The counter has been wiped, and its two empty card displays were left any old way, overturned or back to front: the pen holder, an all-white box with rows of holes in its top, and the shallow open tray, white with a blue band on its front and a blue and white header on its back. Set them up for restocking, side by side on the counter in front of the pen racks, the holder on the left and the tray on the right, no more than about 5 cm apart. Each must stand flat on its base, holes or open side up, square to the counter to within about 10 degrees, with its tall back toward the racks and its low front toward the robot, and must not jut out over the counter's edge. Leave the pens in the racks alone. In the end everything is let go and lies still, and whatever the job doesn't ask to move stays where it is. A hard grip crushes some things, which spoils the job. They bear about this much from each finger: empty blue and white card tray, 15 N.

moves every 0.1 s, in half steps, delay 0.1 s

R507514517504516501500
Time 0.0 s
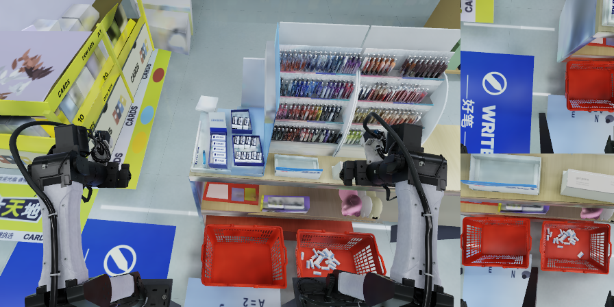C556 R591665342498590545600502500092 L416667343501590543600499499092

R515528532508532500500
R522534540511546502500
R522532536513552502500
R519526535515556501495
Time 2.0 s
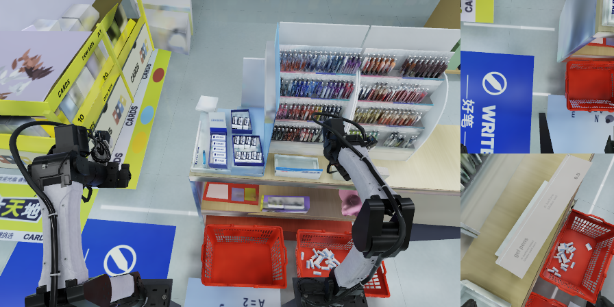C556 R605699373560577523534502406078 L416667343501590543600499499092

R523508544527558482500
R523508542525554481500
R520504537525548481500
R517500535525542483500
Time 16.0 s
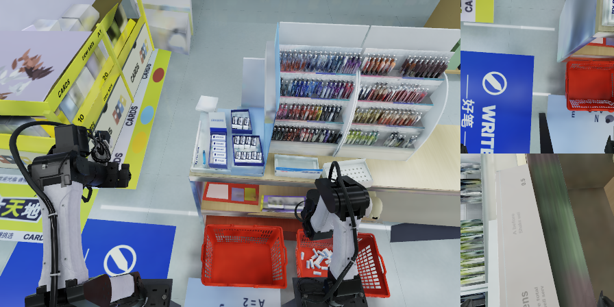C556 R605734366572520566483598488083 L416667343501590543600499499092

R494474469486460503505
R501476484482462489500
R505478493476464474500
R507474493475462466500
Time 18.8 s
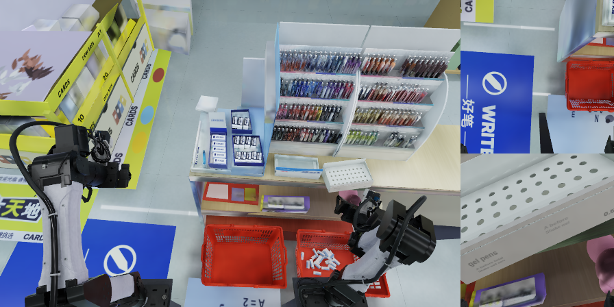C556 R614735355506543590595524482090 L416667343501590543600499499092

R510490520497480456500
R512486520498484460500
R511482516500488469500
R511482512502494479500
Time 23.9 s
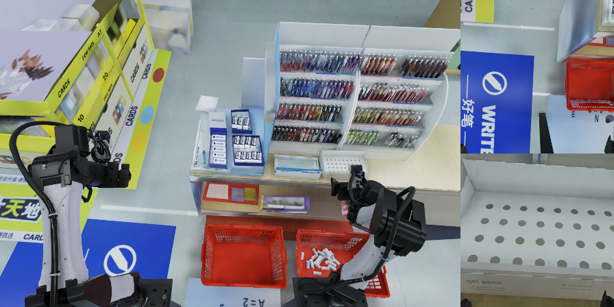C556 R612730376500545589600493504084 L416667343501590543600499499092

R450434473502450459495
R450436484502448459495
R453426499504446460495
R454418515506444460495
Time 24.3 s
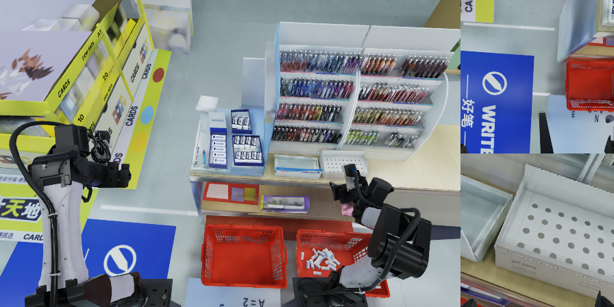C556 R606724372488552585594480526077 L416667343501590543600499499092

R453418522506444460495
R447424529504442460495
R444430534503442463495
R447438539501444463495
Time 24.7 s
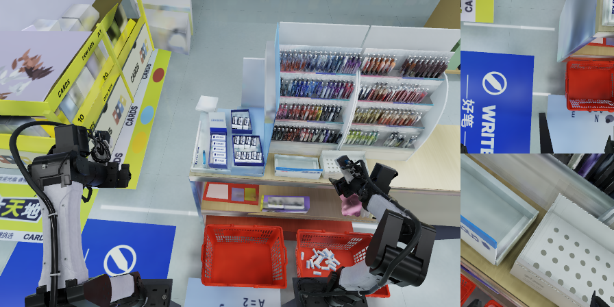C556 R601715374476560576582470549070 L416667343501590543600499499092

R448452543497446466495
R450474545491448467495
R455488548489452466495
R459496551487454464495
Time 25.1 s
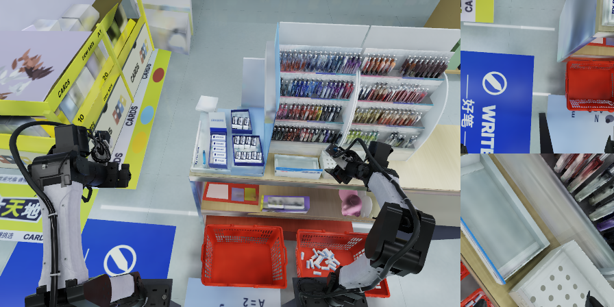C556 R593708382467569564561464570063 L416667343501590543600499499092

R462504553485456464495
R466518552484458462495
R468528551484458462495
R470540545482462463495
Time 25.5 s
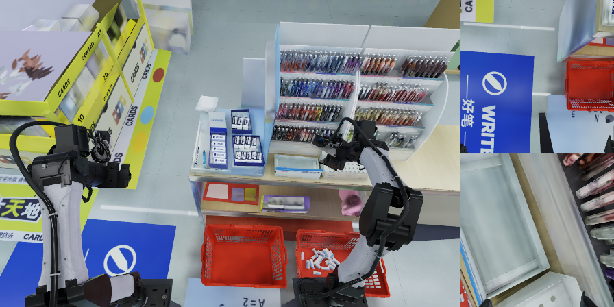C556 R587709391466581547539467586056 L416667343501590543600499499092

R477544537485468466495
R481542528488472472495
R489528515492480479495
R491524508493484485495
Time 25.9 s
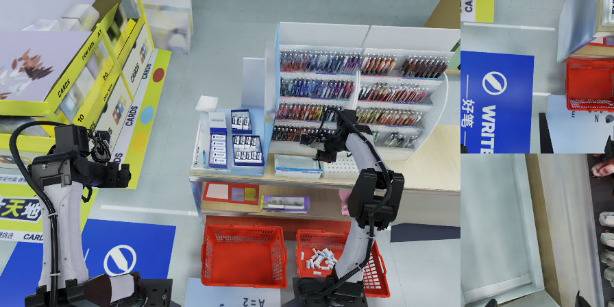C556 R584716397473590535522471593049 L416667343501590543600499499092

R491522504493486487495
R489522504494486489495
R486524501492486491495
R485522499492488491495
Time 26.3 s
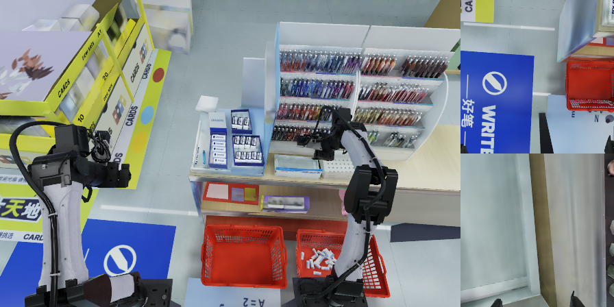C556 R584719399477592531516472595042 L416667343501590543600499499092

R486520501494488493495
R485520499494488493495
R487518498494490493500
R487512497495490495495
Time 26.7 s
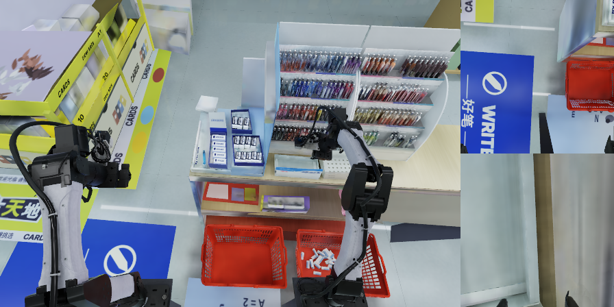C556 R583722400480594528513474596035 L416667343501590543600499499092

R489508494495492497495
R489504494496492499495
R489504494498492500500
R489506494498492500500
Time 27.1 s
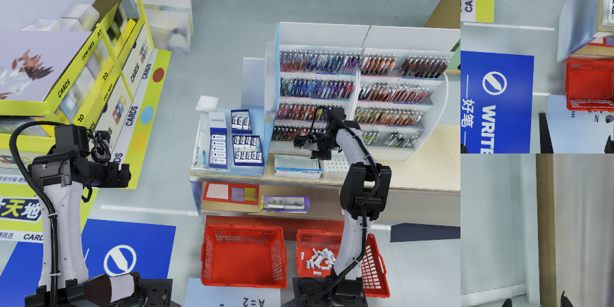C556 R583723400481594527512475596029 L416667343501590543600499499092

R488506492498492500500
R489506494498494500500
R491506494
R494506493
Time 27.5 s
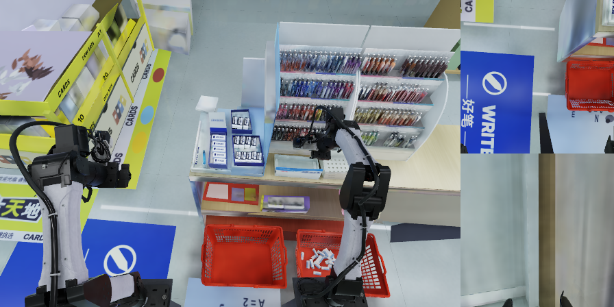C556 R582723400481594527509474596029 L416667343501590543600499499092

R499506494
R499506494
R499506494
R499504494
R499504494
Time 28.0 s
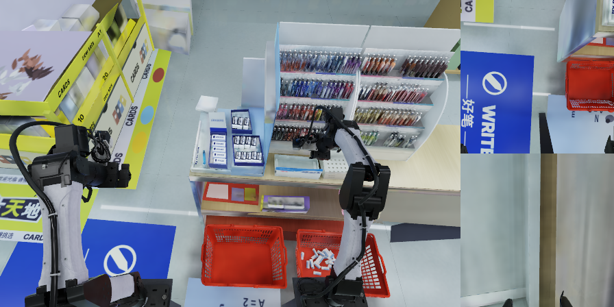C556 R582723400481594527508474596029 L416667343501590543600499499092

R499502496
hold
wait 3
R491518504
R485534507
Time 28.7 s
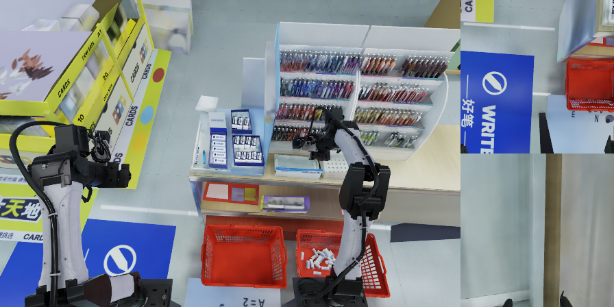C556 R581724400480595526508475597029 L416667343501590543600499499092

R483536507498500500500
R481536508
R484532511
R487526515
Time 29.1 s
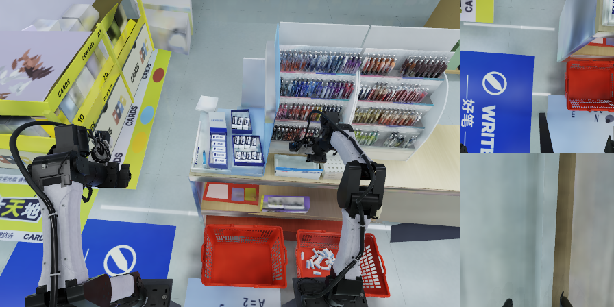C556 R579729400480595524507477597029 L416667343501590543600499499092

R490520510
R492518510
R492518512
R492520512
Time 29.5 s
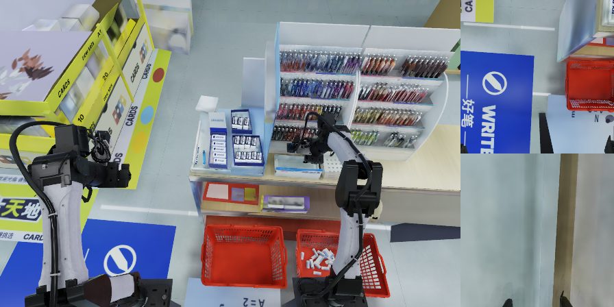C556 R578732401479595524507477597029 L416667343501590543600499499092

R493520514
R493516514
R494512511
R496504511
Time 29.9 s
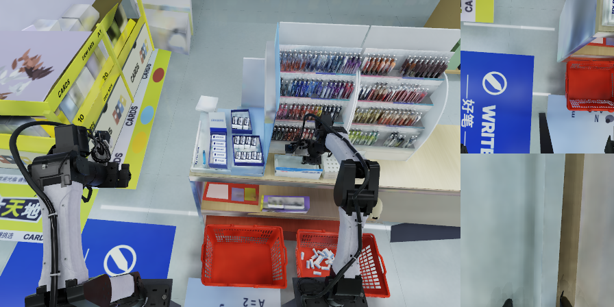C556 R576735401479595523507478597029 L416667343501590543600499499092

R498500511
R500500510
R500500510
R500500510
R500500508
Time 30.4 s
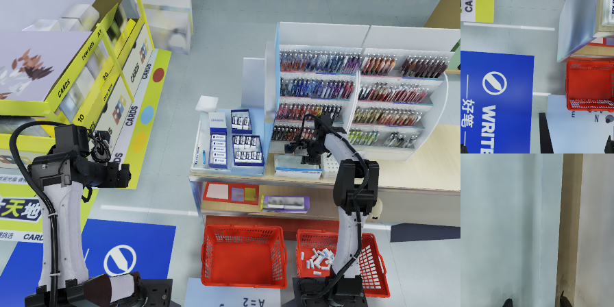C556 R576735402479595524507477597029 L416667343501590543600499499092

R501500506
R501498506
R501498506
R503498505
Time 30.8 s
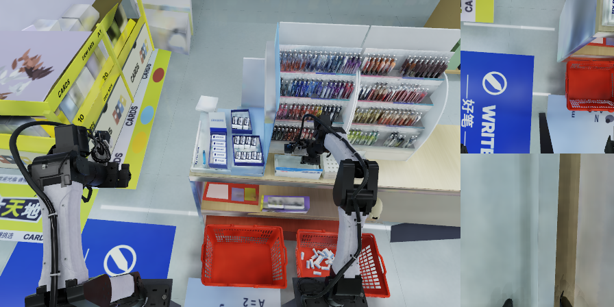C556 R576736402479595524508477597029 L416667343501590543600499499092

R501498506
R501498506
R503498504
hold
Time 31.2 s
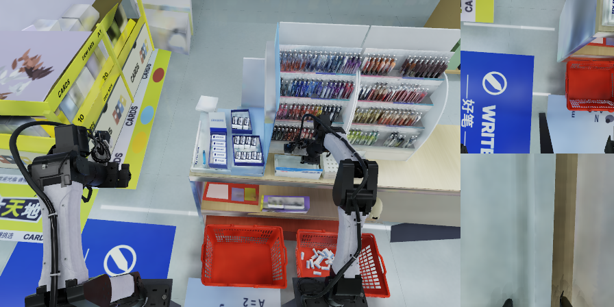C556 R576736403480595524508477597029 L416667343501590543600499499092

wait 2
R502500500498502500495
R501500496498502500495
R500498492496502501500
R499498486494500501500
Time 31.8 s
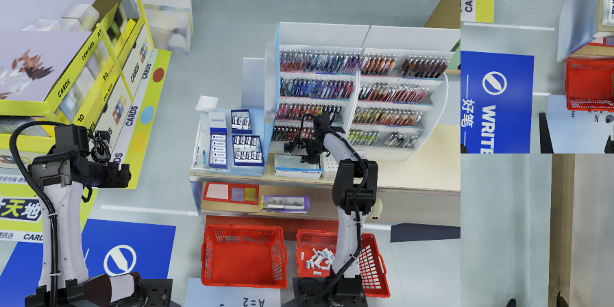C556 R576736403480595525508477597024 L416667343501590543600499499092

R498498482492500502495
R498498480490500502495
R497496476490500502500
R497496476488500502500
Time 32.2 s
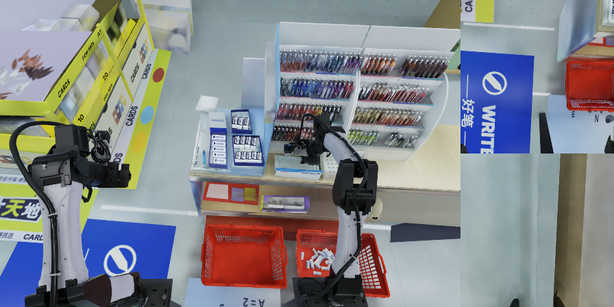C556 R576736401480596521508480598020 L416667343501590543600499499092

R496496472488502502495
R495498475488502502495
R495498475488502502500
R495498475490500502500
